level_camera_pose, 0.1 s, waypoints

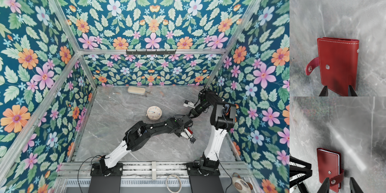R 348 836 451, -56 79 -25, 59 59 55, 29. L 283 855 353, 48 85 21, -64 50 -58, 29. Camera 911, 0 78 62, 100 0 0
R587709363444579475559559555029 L571714338548585521436550442029

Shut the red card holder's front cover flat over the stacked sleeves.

R588708363446581478562556555060 L568702334550584520437551442060
